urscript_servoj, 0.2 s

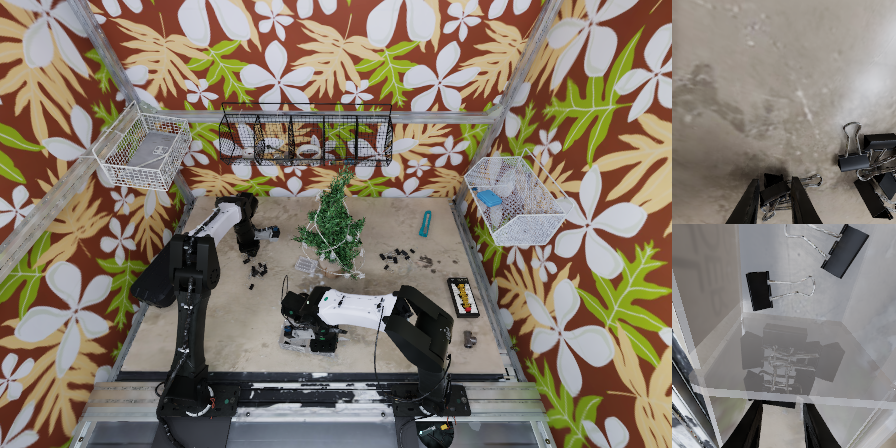R joints 63 107 70 -58 3 -23, 144 -32 34, -1 -9 -100, 100 -7 -1, 29. L joints -6 139 119 -70 0 64, 468 250 20, -1 0 -100, -95 -30 1, 19. Camera -116 -51 891, 64 0 -77, 0 -100 0
servoj([1.0987, 1.8658, 1.2283, -1.0158, 0.0462, -0.3966]) # right
rq_move(173) # right
servoj([-0.1038, 2.4296, 2.0836, -1.2181, -0.0006, 1.1237]) # left
rq_move(202) # left

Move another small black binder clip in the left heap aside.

servoj([1.1075, 1.8669, 1.2647, -1.0504, 0.0443, -0.3882]) # right
rq_move(175) # right
servoj([-0.1045, 2.4174, 2.0895, -1.2429, 0.0004, 1.1231]) # left
rq_move(236) # left
